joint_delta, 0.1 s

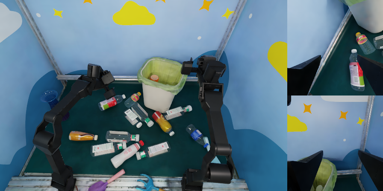R joints -4 82 89 -7 0 0, 459 -340 460, 100 -8 -1, -8 -100 0, 79. L joints -18 105 99 -30 3 49, 504 135 258, 75 -30 -59, -65 -48 -58, 77. Camera -139 -67 889, 65 0 -76, 1 -100 1

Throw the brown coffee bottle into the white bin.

L569460419400507635500
